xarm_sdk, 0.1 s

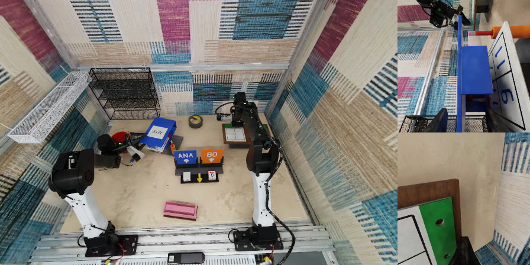R 583 -289 116, 50 -3 -87, 87 -6 50, 0. L 455 218 141, 46 -89 -1, -1 0 -100, 47. Camera -66 -59 784, 65 -1 -76, -3 -100 -1
right.set_servo_cartesian([583.1, -289.3, 115.9, 150.2, -0.3, 86.5])
right.set_gripper_position(0)
left.set_servo_cartesian([455.1, 218.4, 141.5, -90.3, -0.2, -152.5])
left.set_gripper_position(414)

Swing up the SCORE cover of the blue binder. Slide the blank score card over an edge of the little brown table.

right.set_servo_cartesian([582.2, -289.2, 112.7, 150.8, -0.3, 86.4])
left.set_servo_cartesian([455.4, 219.3, 141.9, -90.4, -0.4, -152.9])
left.set_gripper_position(408)
